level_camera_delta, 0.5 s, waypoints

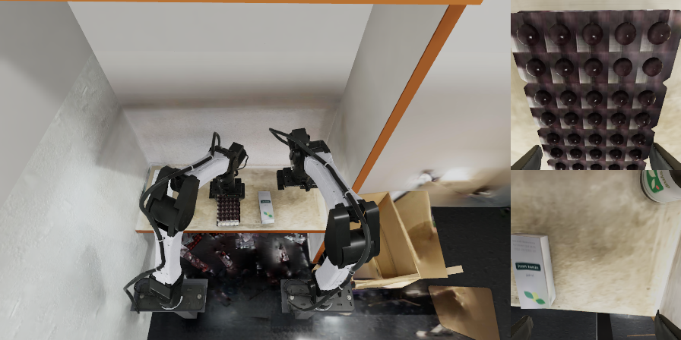R 141 800 484, -1 98 18, 100 -1 8, 91. L -96 905 491, -1 100 -3, 100 1 4, 78. Camera 1310, 0 82 57, 100 -1 0

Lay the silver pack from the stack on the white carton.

R500500500500500500501 L496474501500500500491
